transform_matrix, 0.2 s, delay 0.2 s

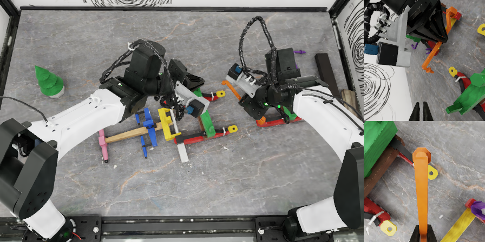R 346 -186 86, 29 37 -89, 78 -63 -1, 7. L 363 -57 173, 29 -84 -46, -47 29 -83, 4. Camera -7 5 853, 36 -2 -93, -1 -100 2
right matrix: 0.557 0.780 0.286 0.346 0.689 -0.626 0.365 -0.186 0.464 -0.007 -0.886 0.086; gripper: 0.007
left matrix: -0.829 -0.475 0.294 0.363 -0.465 0.294 -0.835 -0.057 0.310 -0.830 -0.464 0.173; gripper: 0.004

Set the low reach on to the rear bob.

right matrix: 0.662 0.737 0.132 0.345 0.723 -0.675 0.145 -0.192 0.196 0.000 -0.981 0.067; gripper: 0.000
left matrix: -0.830 -0.475 0.292 0.363 -0.463 0.294 -0.836 -0.057 0.311 -0.830 -0.464 0.173
